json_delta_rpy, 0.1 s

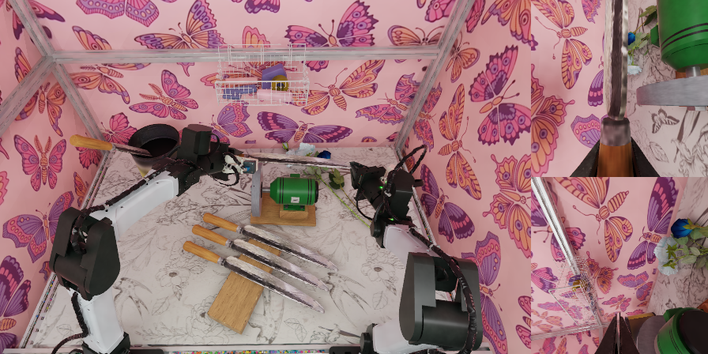R 448 -300 234, 95 29 -14, -16 4 -99, 2. L 488 21 231, 63 -59 -50, -58 6 -81, 25. Camera -119 -51 882, 63 0 -77, -1 -100 -1

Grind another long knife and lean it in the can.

{"right": {"position": {"x": 0.0, "y": 0.6, "z": -0.2}, "grip": 0.00}, "left": {"position": {"x": 0.1, "y": 0.0, "z": -0.5}, "rotation": {"roll": 0.1, "pitch": -0.1, "yaw": 0.2}, "grip": 0.00}}
